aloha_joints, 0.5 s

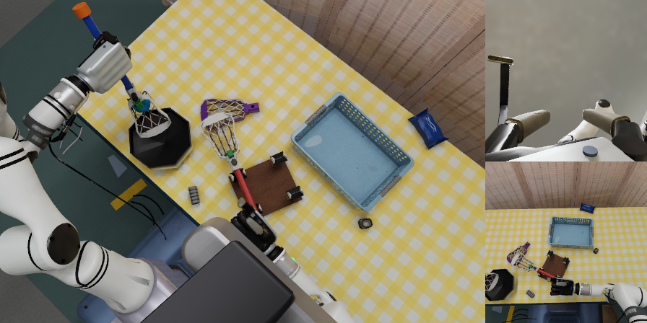R joints 66 -110 -25 -55 -98 91 -191, 277 35 248, 7 35 93, 26 90 -36, 33, tips -10 72 129, -9 129 136, -15 89 80, -33 88 75, -52 93 72. L joints -47 -37 41 -121 63 97 68, 337 525 311, 32 78 -54, 93 -36 5, 16, tips -7 80 127, -5 122 135, 5 90 80, 22 91 75, 41 97 72. Camera 210 -18 1110, 17 16 -97, 67 -74 0
[-0.816, -0.639, 0.720, -2.107, 1.105, 1.687, 1.180, 0.17, -0.007, 0.080, 0.127, -0.005, 0.122, 0.135, 0.005, 0.090, 0.080, 0.022, 0.091, 0.075, 0.041, 0.097, 0.072, 1.155, -1.926, -0.443, -0.964, -1.712, 1.591, -3.325, 0.34, -0.010, 0.072, 0.129, -0.009, 0.129, 0.136, -0.015, 0.089, 0.080, -0.033, 0.088, 0.075, -0.052, 0.093, 0.072]

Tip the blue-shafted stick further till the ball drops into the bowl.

[-0.819, -0.704, 0.745, -2.115, 1.298, 1.813, 1.450, 0.00, -0.007, 0.080, 0.127, -0.005, 0.121, 0.134, 0.005, 0.090, 0.080, 0.022, 0.091, 0.075, 0.041, 0.097, 0.072, 1.155, -1.926, -0.443, -0.964, -1.712, 1.591, -3.325, 0.39, -0.010, 0.073, 0.129, -0.009, 0.128, 0.136, -0.015, 0.089, 0.080, -0.033, 0.088, 0.075, -0.052, 0.093, 0.072]
